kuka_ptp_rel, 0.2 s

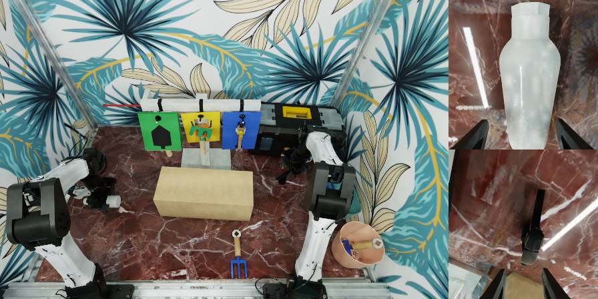R joints -9 122 103 -68 -13 51, 427 -333 84, 7 22 -97, -86 -49 -17, 40. L joints 11 104 67 -53 1 -79, 313 359 42, 0 0 -100, 100 -1 0, 76. Camera -108 -64 896, 62 -2 -78, 0 -100 2

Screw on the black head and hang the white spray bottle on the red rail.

R: GRIP(39.7)
L: PTP_REL {A1 0.02, A2 0.45, A3 -0.61, A4 1.08, A5 0.00, A6 0.02}
L: GRIP(76.0)
